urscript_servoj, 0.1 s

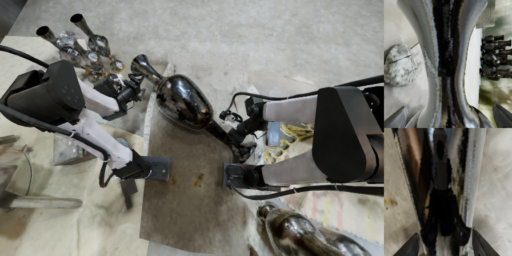R joints 4 102 34 -32 -25 -49, 174 -139 105, -19 42 -89, 74 -53 -41, 54. L joints 27 120 37 50 47 -55, 413 304 166, 85 -37 -37, 26 -32 91, 92. Camera 50 1 709, 25 6 -97, 8 -100 -4
servoj([0.0744, 1.7804, 0.5863, -0.5622, -0.4380, -0.8586]) # right
rq_move(105) # right
servoj([0.4794, 2.0868, 0.6390, 0.8799, 0.8134, -0.9515]) # left
rq_move(0) # left

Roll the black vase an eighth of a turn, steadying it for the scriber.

servoj([0.0729, 1.7750, 0.5791, -0.5504, -0.4346, -0.8606]) # right
rq_move(0) # right
